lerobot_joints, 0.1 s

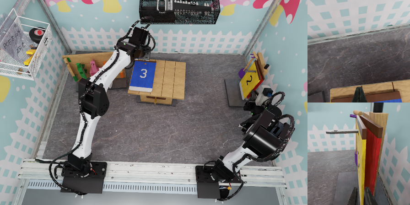R joints -41 95 24 64 -36 -3, 359 -485 152, 99 -9 -11, -9 -100 0, 11. L joints -26 135 132 -45 -9 -12, 568 60 184, 67 -15 -73, -19 -98 2, 0. Camera -139 -19 922, 48 2 -87, 4 -100 0
{"right_j1.pos": -41.2, "right_j2.pos": 95.1, "right_j3.pos": 24.2, "right_j4.pos": 64.2, "right_j5.pos": -35.8, "right_j6.pos": -3.5, "right_grip.pos": 12, "left_j1.pos": -26.0, "left_j2.pos": 134.8, "left_j3.pos": 132.2, "left_j4.pos": -44.5, "left_j5.pos": -9.2, "left_j6.pos": -11.8, "left_grip.pos": 0}

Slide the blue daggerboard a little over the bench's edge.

{"right_j1.pos": -41.2, "right_j2.pos": 95.1, "right_j3.pos": 24.2, "right_j4.pos": 64.2, "right_j5.pos": -35.8, "right_j6.pos": -3.5, "right_grip.pos": 11, "left_j1.pos": -25.7, "left_j2.pos": 136.0, "left_j3.pos": 131.8, "left_j4.pos": -44.9, "left_j5.pos": -9.9, "left_j6.pos": -11.5, "left_grip.pos": 0}
